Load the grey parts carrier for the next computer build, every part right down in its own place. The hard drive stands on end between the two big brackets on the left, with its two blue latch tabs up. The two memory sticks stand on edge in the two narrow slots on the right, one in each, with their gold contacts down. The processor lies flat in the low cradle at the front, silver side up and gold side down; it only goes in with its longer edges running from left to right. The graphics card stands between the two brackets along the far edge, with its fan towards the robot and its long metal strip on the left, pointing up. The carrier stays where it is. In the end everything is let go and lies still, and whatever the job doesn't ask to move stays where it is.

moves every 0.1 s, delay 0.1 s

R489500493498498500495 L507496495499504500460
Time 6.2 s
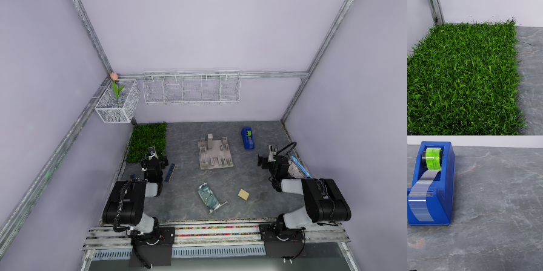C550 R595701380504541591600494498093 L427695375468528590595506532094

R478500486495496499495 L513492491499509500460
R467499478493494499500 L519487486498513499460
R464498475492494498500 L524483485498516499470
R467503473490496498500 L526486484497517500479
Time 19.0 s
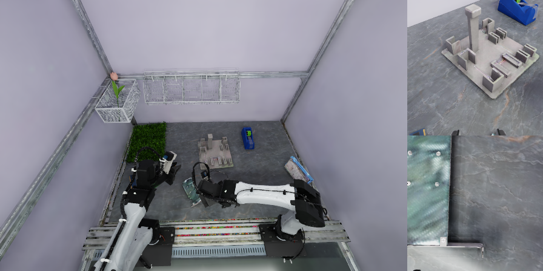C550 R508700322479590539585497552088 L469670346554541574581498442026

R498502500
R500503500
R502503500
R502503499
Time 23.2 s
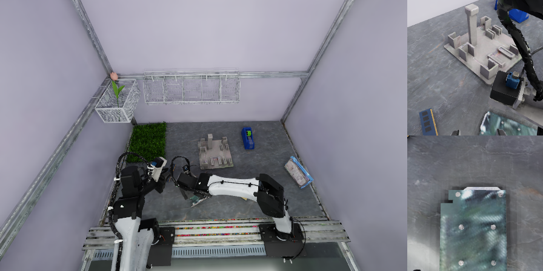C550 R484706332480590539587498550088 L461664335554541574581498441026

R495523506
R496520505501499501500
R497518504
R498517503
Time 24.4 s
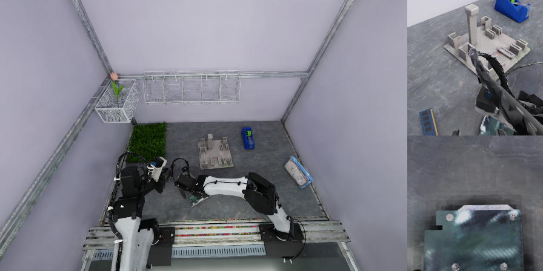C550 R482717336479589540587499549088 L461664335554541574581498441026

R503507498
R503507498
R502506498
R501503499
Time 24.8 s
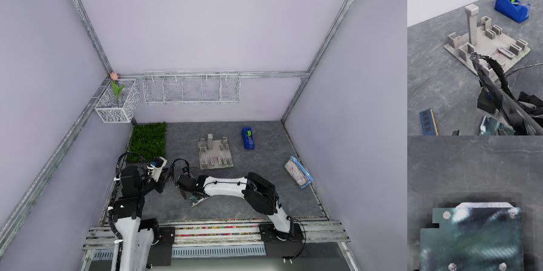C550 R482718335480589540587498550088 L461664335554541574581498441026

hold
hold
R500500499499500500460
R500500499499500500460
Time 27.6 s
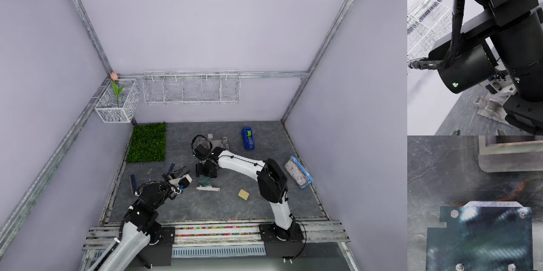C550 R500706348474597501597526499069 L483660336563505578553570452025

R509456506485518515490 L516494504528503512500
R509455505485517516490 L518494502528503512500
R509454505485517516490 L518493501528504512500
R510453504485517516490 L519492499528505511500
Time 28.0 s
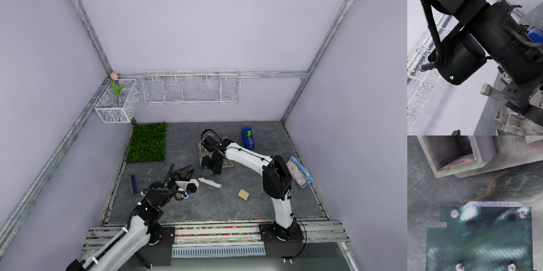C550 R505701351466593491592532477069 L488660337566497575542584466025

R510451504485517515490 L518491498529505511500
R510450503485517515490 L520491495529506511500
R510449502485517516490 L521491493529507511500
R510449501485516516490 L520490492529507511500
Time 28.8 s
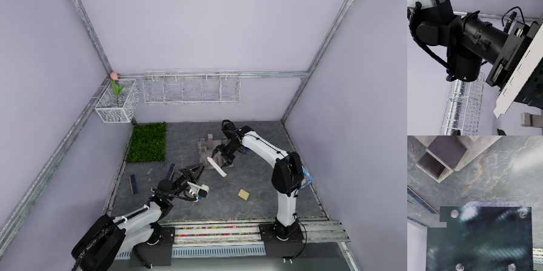C550 R516687358442579478568532434069 L501660339577484562516599506025

R502459496493507512490 L511489491518505505500
R503460496494507511490 L512492494516505505500
R503461498495507510490 L510494495513504505500
R501464497497505509490 L508495495510503504500
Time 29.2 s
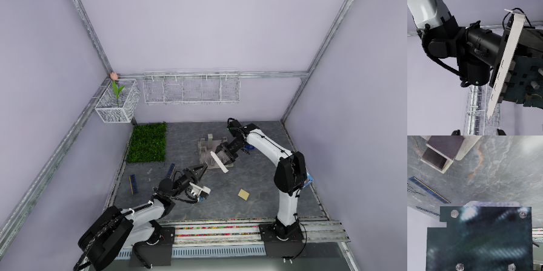C550 R519682359435572476559529425069 L504658338580479556511597520025

R498467496500502508490 L508496495510503504500
R497471495502501507490 L510499496510503505500
R496473495503500506490 L511500497511504506500
R496473495503500506490 L511500497512504506500
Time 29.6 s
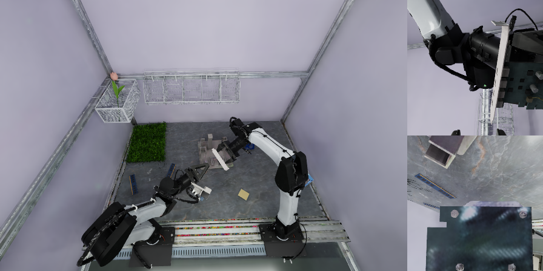C550 R519680359432570476556527422069 L506657338583478552507595530025

R497475495503500505490 L509499496510503505500
R497475495503500505490 L507500495506503503500
R497478496503500505490 L504500496504502501500
R497484498503499503490 L502501497
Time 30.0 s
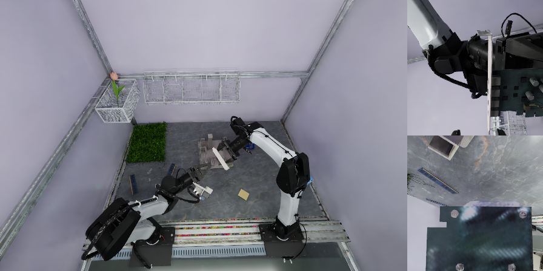C550 R519676358431568477555529422069 L508656338585477548504593538025

R498494499 L502503498
R498502500 L502502497
R499505500 L502503498
R500505500 L501504499
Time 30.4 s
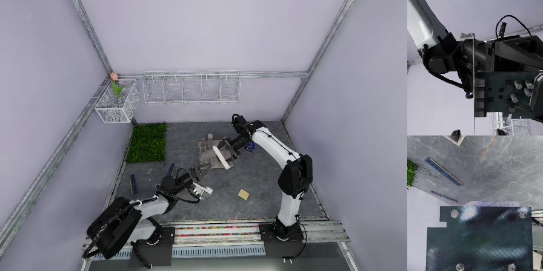C550 R519672358429567478554533422069 L508656338585476547504592539025

R500505500 L501504499
R500505500 L501503499
R500505500 L500502499
R500505501 L500502499
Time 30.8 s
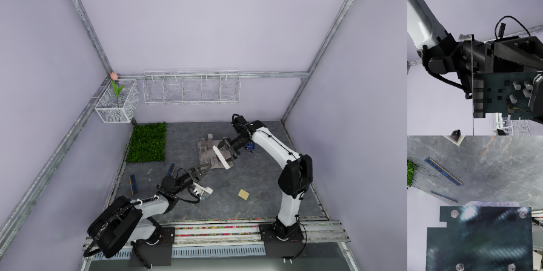C550 R519672358429567478554532422069 L509656338585476546504592539025

R500505501 L500502499
R500505501 L500502499
R500504501 L500502499
R501504501 L500502500
R501504501 L499502500
R500503500 L499502500
R500502500 L500502499
hold
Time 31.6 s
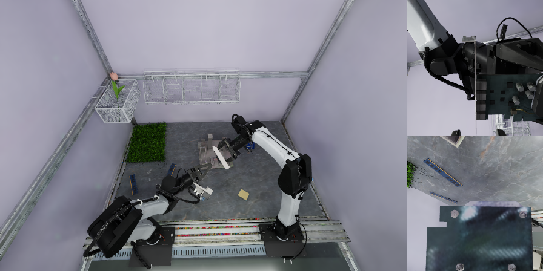C550 R519673358429567478554532422069 L509656337585476546504592539025

hold
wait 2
L512500498
L525500496500501499500
L522500499
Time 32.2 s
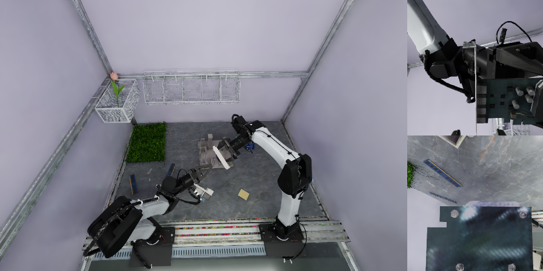C550 R519673358429567478554532422069 L511657336587477544505592539025

L521495506501498498500
L517487509503496496500
L516485509503496495500
L515486508503497496500
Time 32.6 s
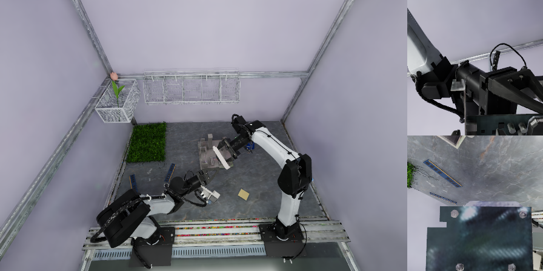C550 R519673358429567478555532422069 L519660334588479542504593537025

L512486509503496496500
L512486510503497496500
L510487509502497496500
L508488509502497497500
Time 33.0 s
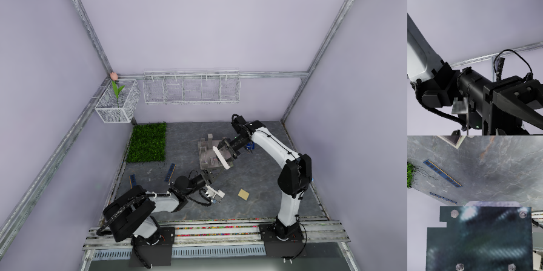C550 R519673358429567478555532422069 L523659335588478542505593537025

L507488509502497497500
L508488510502497497500
L509491511501497498500
L507492509501498498500
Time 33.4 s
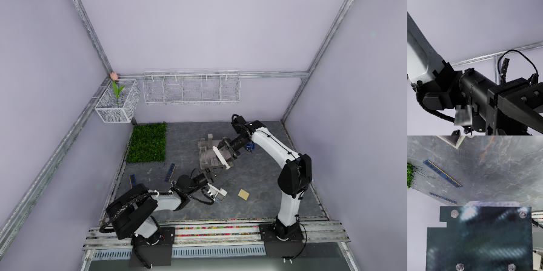C550 R519673358429567478555532422069 L525657336587477543506592538025

L505493507
L503494507
L502494506
L502494506
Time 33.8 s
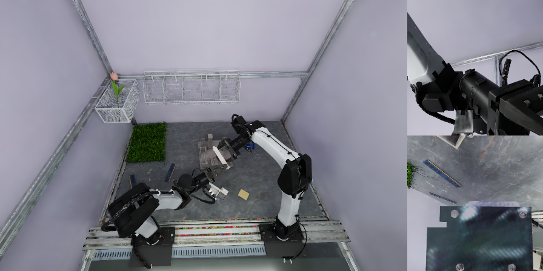C550 R519673358429567478555532422069 L526657337587476543506592539025

L502494506
L502496505
L501499504
L500500502
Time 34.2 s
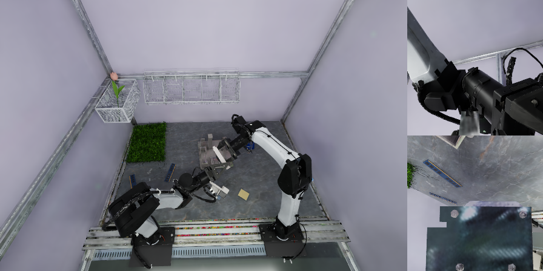C550 R519673358429567478555532422069 L527655338587475543507592539025

hold
hold
hold
L500499500500500500474
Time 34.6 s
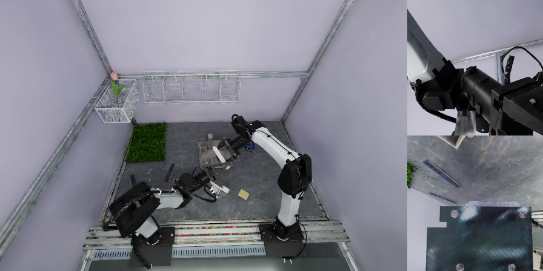C550 R519673358429567478555532422069 L527656338586475544506592539025

L500499500500500500474
L500499500500500500490
hold
hold
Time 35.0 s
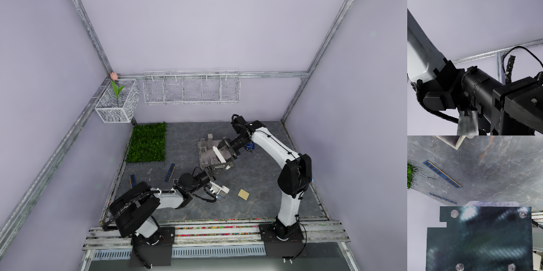C550 R519673358429567478555532422069 L527655338586475544506592540001

hold
R500500500499500501521
R500500500499500501521
R500500500499500501519
L499495499
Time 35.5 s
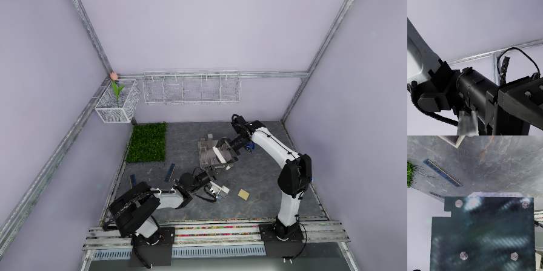C550 R519673358429567478554532422088 L527657339587478545504593538001

L498492498502500497499
L498492498503500497499
R507496502501500499500 L494492499501499496499
R512491504 L490492500500499495499
R518486507506498499500 L483491506496498493499
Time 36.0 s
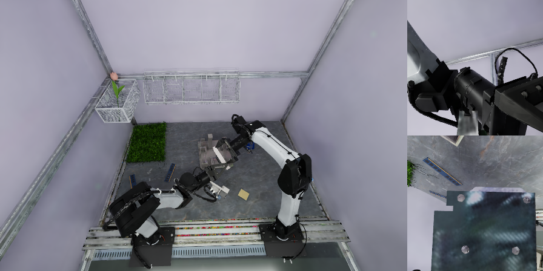C550 R519673358429567477555532423088 L527657339587478545505593537001

R522483512510497499500 L478491511493497490499
R520487513516494498500 L475488521488495487499
R517492513521492497500 L476488527484494485499
R514498514524490496500 L477486532482494483499
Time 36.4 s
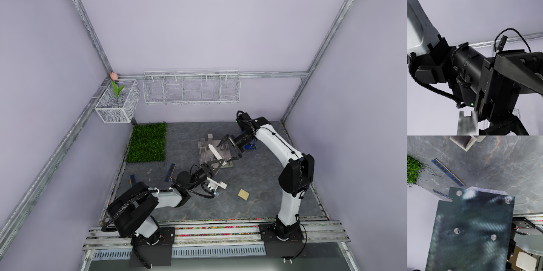C550 R524670361429568481557540428088 L521655345582474552513595528001

R513497516528490496500 L478482535482493481499
R514497518530490497500 L479481537481493480499
R514495518532490497500 L480487538480493480499
R514492520533490497500 L481493539479493480499
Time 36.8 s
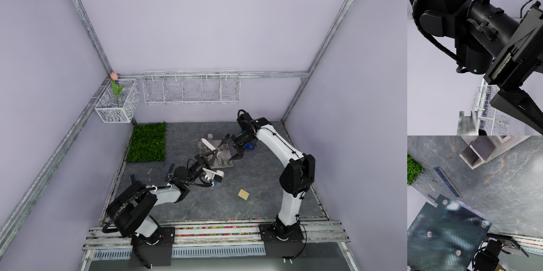C550 R526672364432572487564550442088 L515648354573468561528595516001

R513490522534489498500 L482498540478493481499
R512491523535489498500 L483502541478493481499
R512492523535490498500 L483505541478492481499
R512492523535490498500 L484507542478492480499
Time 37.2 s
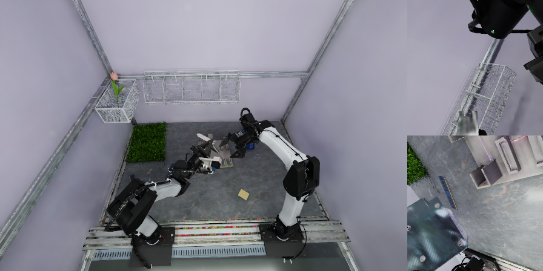C550 R529675369433575499570562466088 L509643366559465573548587502001

R511490525536490498500 L484508541479492480499
R511489526536490498500 L484509541479492479499
R511489526536490498500 L484510540480491479499
R511489527537490498500 L485512540480491479499
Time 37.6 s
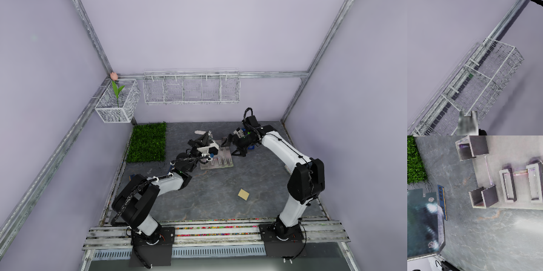C550 R531677372433574509573567487088 L505643376547467582564577494001

R511489527537490498500 L486514540481491479499
R510488528537490498500 L486517540481491478499
R510488528538490499500 L486518539482491478499
R509487528538490499500 L487520538482491477499
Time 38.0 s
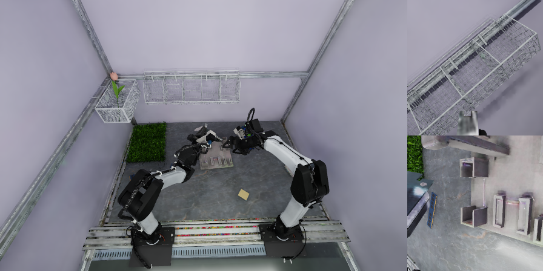C550 R534681377432571520573567512088 L501643387532472590579560490001

R509487528538490499500 L488520537483490477499
R508485529539490499500 L489521537483490477499
R507484528539490500500 L489523536484490477499
R507484526538489500500 L489525536484490476499
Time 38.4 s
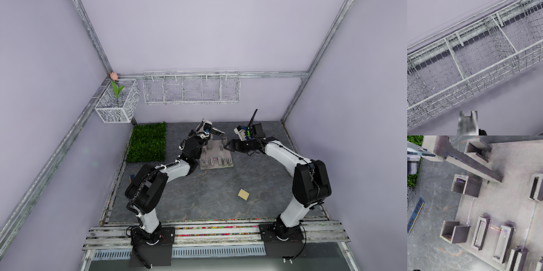C550 R537686381431565530572560536088 L498645398518478596592539492001

R506483526539489500500 L489527535484490476499
R506484527539489500500 L490529534485490476499
R506488526538488500500 L490530533486489477499
R506492526537488500500 L492537529487490480499
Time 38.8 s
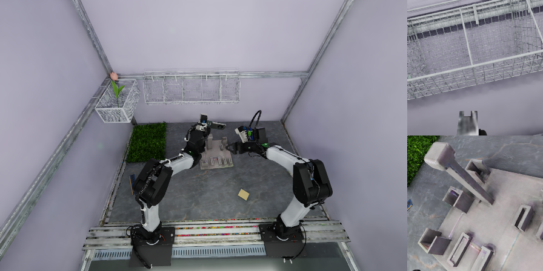C550 R539688386427555540567546559088 L496649408504487599599515498001

R506497525535488499500 L495544525489491482499
R505498522534489499500 L498553517491494488499
R504495520532490499500 L501555511493496492499
R503491518529492500500 L502548507495498495499
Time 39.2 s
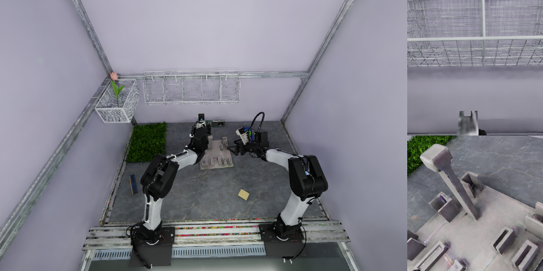C550 R541692392422544544559529575088 L495660415494496600600500506001

R503489516525493500500 L503537503498499496499
R503489513521495500500 L502528501500499496499
R503491511518496500500 L502524500501499497499
R504492509515497500500 L502524499
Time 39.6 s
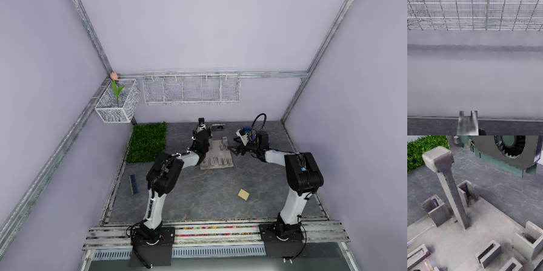C550 R541693395419536546554514583088 L495669417491499600600497508001

R504493508512498500500 L503524498
R504494507511498500500 L503524498
R503494506510498500500 L503523498
R503495506509499500500 L503523498
